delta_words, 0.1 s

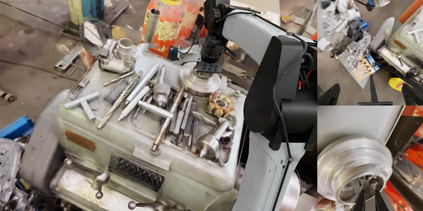R 233 473 509, 19 91 36, 2 -37 93, 17. L -328 254 110, -11 89 45, 96 -2 29, 94. Camera 558, 14 80 58, 98 -18 0

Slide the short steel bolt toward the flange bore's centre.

R right 2 down 2 away 1 cw 1 tipleft 1 close 1 L right 0 open 1
